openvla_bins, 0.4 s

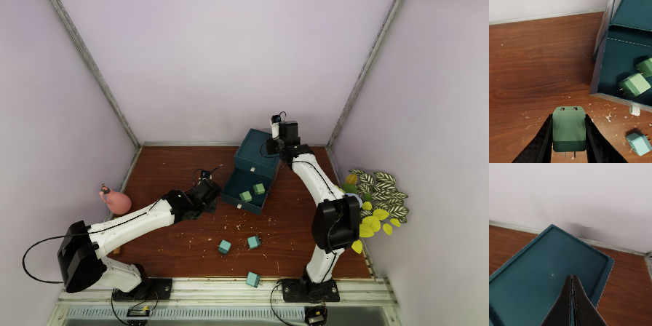R 122 -95 887, -19 -27 94, 97 -18 15, 0. L -152 142 819, 3 -1 100, 99 10 -3, 40. Camera 898, 1 -63 -77

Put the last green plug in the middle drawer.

128 128 128 128 128 128 0 194 97 139 157 80 93 1
